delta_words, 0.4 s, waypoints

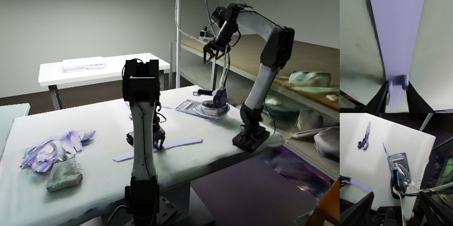R 203 266 1056, -32 89 32, 70 -1 71, 95. L -54 565 762, 16 99 4, -40 2 92, 37. Camera 580, 0 47 88, 100 0 0

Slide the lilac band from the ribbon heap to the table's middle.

L up 3 away 2 tipaway 1 close 37
